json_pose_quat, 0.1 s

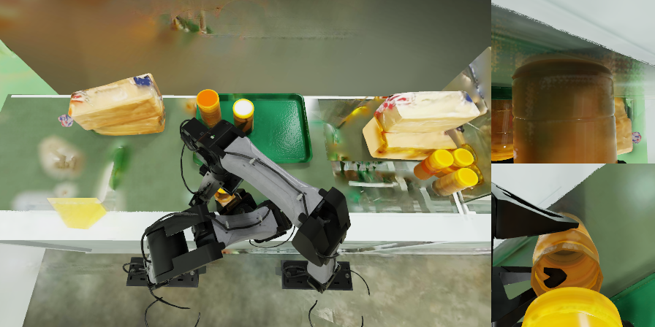R 240 52 148, 0 2 -100, 57 82 1, 58. L 216 52 68, 62 56 -55, -67 74 -1, 53. Camera 19 -2 813, 39 -1 -92, 2 -100 2
{"right": {"position": [0.240, 0.052, 0.148], "rotation": [0.002, -0.296, -0.955, -0.008], "gripper": 0.058}, "left": {"position": [0.216, 0.052, 0.068], "rotation": [0.444, -0.321, 0.820, 0.166], "gripper": 0.053}}

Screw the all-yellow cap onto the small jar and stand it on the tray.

{"right": {"position": [0.238, 0.048, 0.148], "rotation": [0.003, -0.293, -0.956, 0.001], "gripper": 0.017}, "left": {"position": [0.213, 0.054, 0.066], "rotation": [0.446, -0.316, 0.817, 0.184], "gripper": 0.012}}
